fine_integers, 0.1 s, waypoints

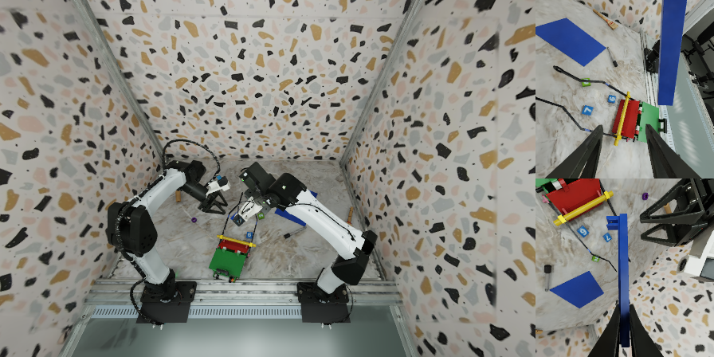R 253 -26 296, 49 28 -83, 48 70 53, 12. L 264 101 207, -25 -77 -59, -91 -2 42, 54. Camera -133 -52 872, 64 -3 -76, 0 -100 4
25329,-2581,29598,8871,25286,6271,1194,26359,10126,20702,17398,-13875,3992,5449

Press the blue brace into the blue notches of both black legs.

25786,-2161,29215,8278,25068,6080,0,26071,9706,21595,16942,-13487,4163,5426
